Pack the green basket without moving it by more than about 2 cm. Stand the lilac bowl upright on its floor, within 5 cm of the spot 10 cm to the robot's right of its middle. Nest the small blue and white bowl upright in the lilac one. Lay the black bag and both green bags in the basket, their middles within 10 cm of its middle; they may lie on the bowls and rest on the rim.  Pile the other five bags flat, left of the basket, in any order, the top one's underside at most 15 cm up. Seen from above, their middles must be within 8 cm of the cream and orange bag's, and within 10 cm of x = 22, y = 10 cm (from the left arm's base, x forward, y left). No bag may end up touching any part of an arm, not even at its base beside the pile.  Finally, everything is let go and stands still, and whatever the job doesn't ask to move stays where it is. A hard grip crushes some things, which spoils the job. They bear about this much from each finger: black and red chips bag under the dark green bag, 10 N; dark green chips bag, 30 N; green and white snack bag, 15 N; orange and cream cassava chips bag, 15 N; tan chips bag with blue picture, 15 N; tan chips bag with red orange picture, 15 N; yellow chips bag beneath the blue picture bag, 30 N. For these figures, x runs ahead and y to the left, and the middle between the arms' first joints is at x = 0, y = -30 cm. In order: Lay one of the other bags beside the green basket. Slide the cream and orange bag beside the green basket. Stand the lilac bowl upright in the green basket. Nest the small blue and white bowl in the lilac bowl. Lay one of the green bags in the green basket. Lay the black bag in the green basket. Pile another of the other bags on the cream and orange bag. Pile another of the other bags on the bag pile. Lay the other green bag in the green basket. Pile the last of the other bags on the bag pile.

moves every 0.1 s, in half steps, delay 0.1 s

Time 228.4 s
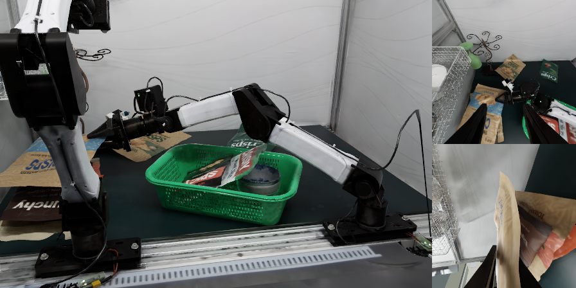C520 R416591496405521478516596521018 L430518483491551585599500510056

R502578499494498492500
R502576499495500493500
R502570499495500493500
R502564499495498493500
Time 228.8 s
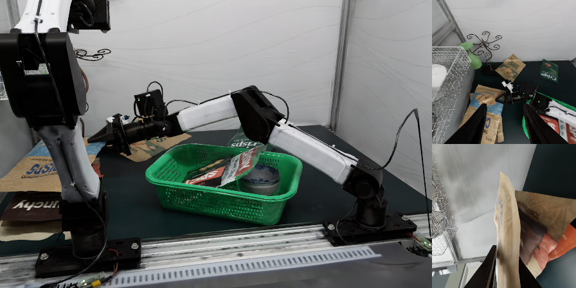C520 R416594496405521478516596521018 L430518483491551585599500510056

R502560499495498493500
R502556499495500493500
R502552499497500493500
R502550499497500493500
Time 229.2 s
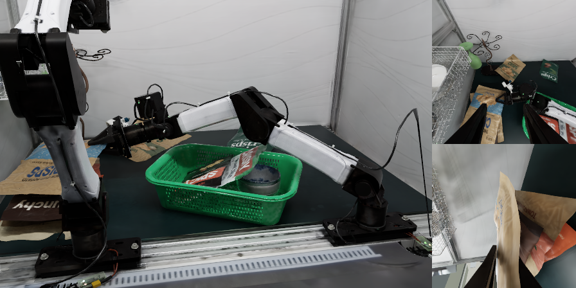C520 R416596496405521478517596521018 L430518483491551585599500510056

R502552499495500493500
R502552499495500493500
R502552499495500493531
R502552499495500493531
R504552498495500493517
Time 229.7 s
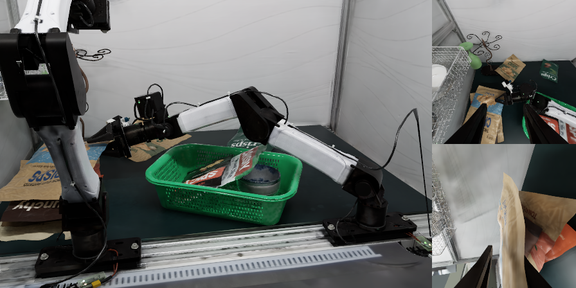C520 R416595496405521478516596521040 L430518483491551585599500510056

R504552498494500492500
R504548498494500492500
R502542499495500493500
R502542499495500493500
